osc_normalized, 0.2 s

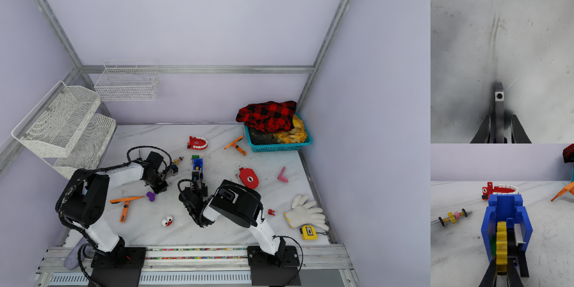R 328 11 55, 97 3 -26, 4 -100 0, 11. L 299 181 14, 11 -16 -98, -77 -64 2, 22. Camera -105 -70 883, 62 -1 -79, -1 -100 1

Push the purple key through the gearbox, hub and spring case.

[0.000, 0.000, 0.000, 0.000, 0.000, 0.000, 1.00, -0.001, 0.003, 0.013, 0.000, 0.000, 0.000, 0.50]
